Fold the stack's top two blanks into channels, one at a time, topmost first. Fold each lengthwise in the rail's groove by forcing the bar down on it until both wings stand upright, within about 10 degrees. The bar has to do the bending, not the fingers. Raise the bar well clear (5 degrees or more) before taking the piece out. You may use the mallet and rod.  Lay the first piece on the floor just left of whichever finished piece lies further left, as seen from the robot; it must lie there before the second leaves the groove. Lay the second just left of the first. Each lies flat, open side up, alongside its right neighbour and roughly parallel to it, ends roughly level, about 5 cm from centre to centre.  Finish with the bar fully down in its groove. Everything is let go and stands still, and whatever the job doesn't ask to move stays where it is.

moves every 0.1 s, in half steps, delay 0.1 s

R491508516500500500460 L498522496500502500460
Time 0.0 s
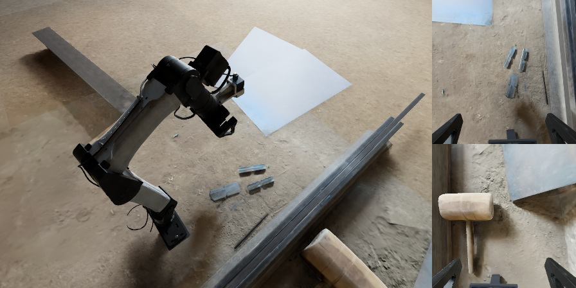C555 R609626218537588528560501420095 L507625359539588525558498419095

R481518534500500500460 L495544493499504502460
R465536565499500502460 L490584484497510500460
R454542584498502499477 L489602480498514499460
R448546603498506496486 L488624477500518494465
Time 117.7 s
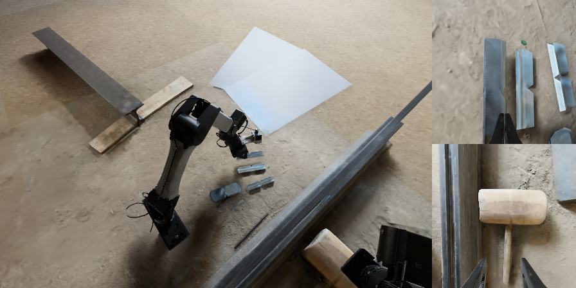C555 R585648264532592524563498422039 L536716381549586486519474405003

L495504490
L498500496
hold
hold
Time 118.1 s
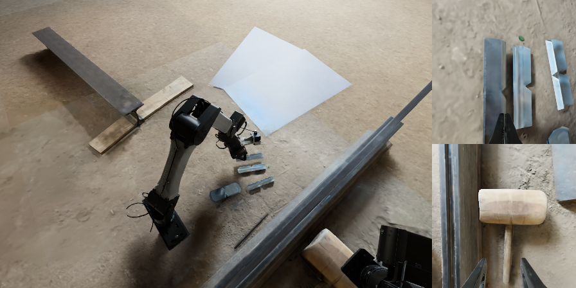C555 R585648264532592524563498422039 L535717380549586484518472406003

hold
L497504500
L497510500
L496514499
L496520499502498501498
L497520500
L500518503
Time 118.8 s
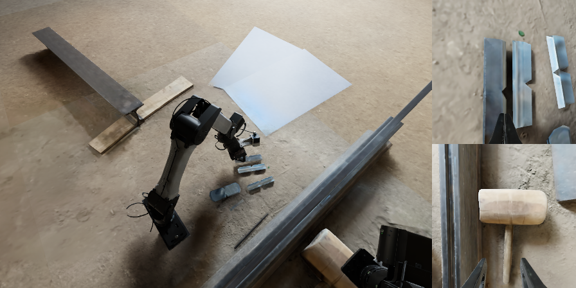C555 R585648264532592524563498422039 L534719379548586483519471406003

L502516507
L503518508
L503518508
L502520507
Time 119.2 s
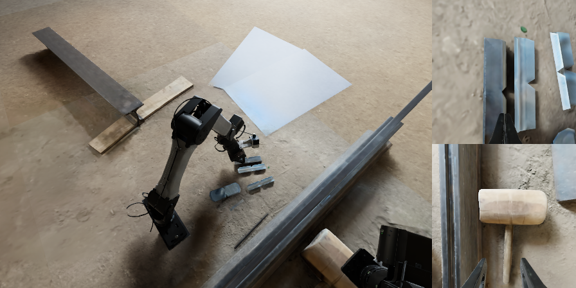C555 R585648264532592524563498422039 L534722379548586483519471406003

L502518507
L500520506
L499524504
L496528502
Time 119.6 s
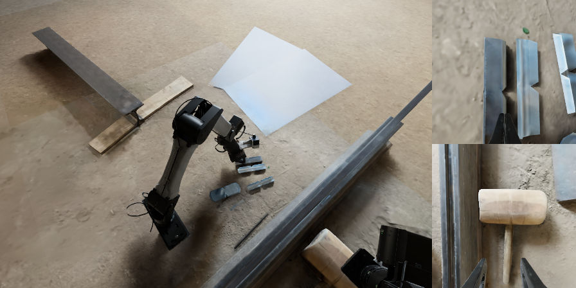C555 R585648264532592524563498422039 L535723380550585484518471406003

L500500500500500500499
L500500500
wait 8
L500500500500500500514
L500500500500500500511
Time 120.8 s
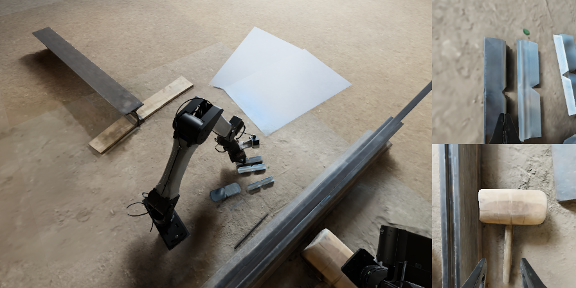C555 R585648264532592524563498422039 L535723380551585484518471406004

L500500500500500500508
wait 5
L497496503
L496490507
L492470509
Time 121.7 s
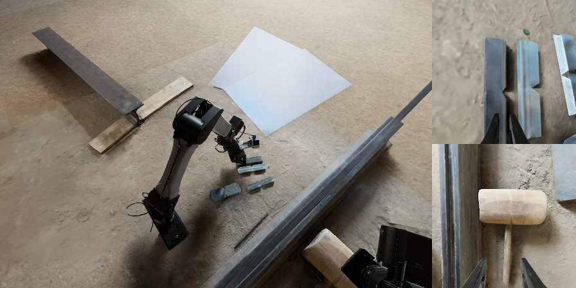C555 R585648264532592524563498422039 L535723380551585483518471406014

L487450512
L467416495506498500500
L453380481511496499500
L432398441519490503500
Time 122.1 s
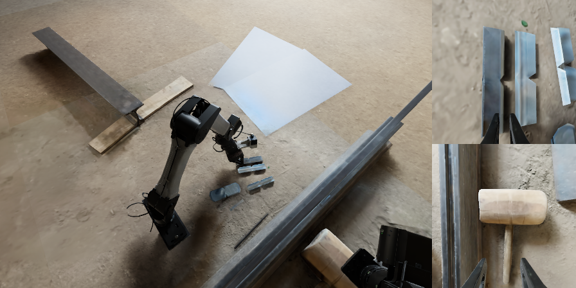C555 R585648264532592524563498422039 L530717377549585483519470407014

L417440413523486507500
L405490392524482512500
L409508398525478514500
L432504426530480508500
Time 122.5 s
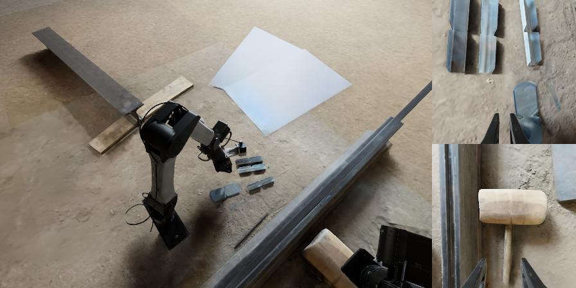C555 R585648264532592524563498422039 L512712356543590489527476407014

L448496450534478503500
L473510485530482499500
L487526502523486498500
L503532521517490496500
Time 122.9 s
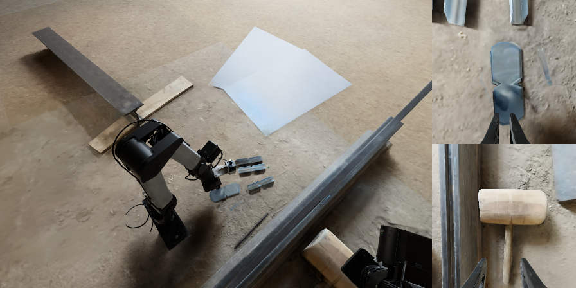C555 R585648264532592524563498422039 L504715346539592501533487406014

L509530523515492495500
L513516525514494493500
L516504524512496492500
L516496521511498494500
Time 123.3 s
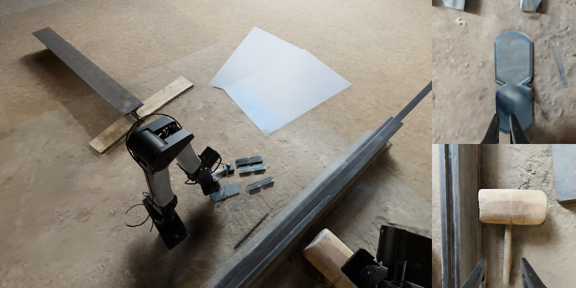C555 R585648264532592524563498422039 L503721347540592504535489407014

L510494516510498495500
L508494512505498497500
L505496510505498497500
L503496508504498498500
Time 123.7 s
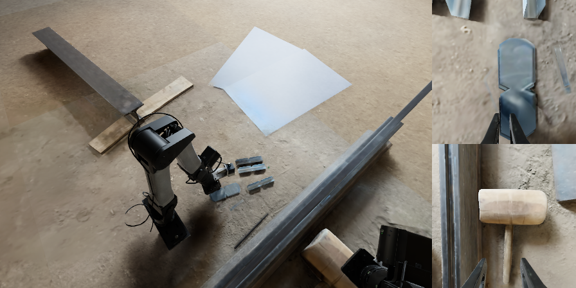C555 R585648264532592524563498422039 L504720347541591505534490407014

L503496508
L500498506
L502498504
hold
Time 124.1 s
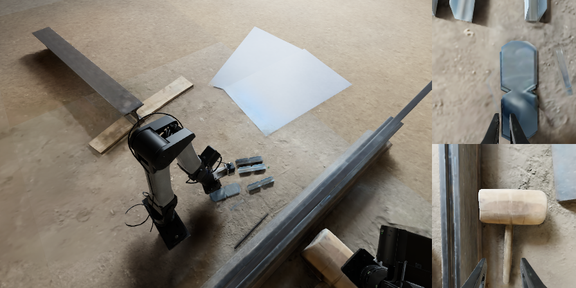C555 R585648264532592524563498422039 L505720348541591506535491407014

hold
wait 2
L502504501
L502510501501498498500
L500514500
